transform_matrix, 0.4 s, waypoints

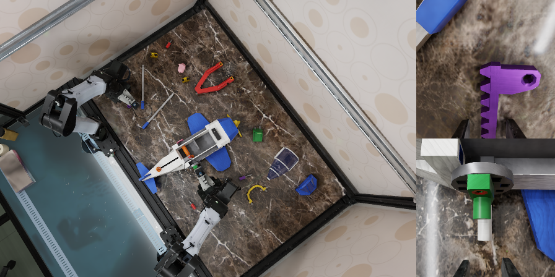R 259 -139 73, 3 56 -83, 100 -7 -1, 29. L 187 401 17, 6 3 -100, -97 -22 -7, 32. Camera 262 -157 1346, 9 12 -99, 81 -59 0
right matrix: 0.062 0.998 0.031 0.259 0.825 -0.069 0.561 -0.139 0.562 -0.009 -0.827 0.073; gripper: 0.029
left matrix: 0.226 -0.972 0.060 0.187 -0.974 -0.225 0.033 0.401 -0.019 -0.066 -0.998 0.017; gripper: 0.032

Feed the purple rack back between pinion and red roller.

right matrix: 0.064 0.997 0.033 0.259 0.828 -0.072 0.557 -0.138 0.558 -0.008 -0.830 0.073
left matrix: 0.226 -0.972 0.070 0.187 -0.974 -0.225 0.016 0.399 0.001 -0.072 -0.997 0.016
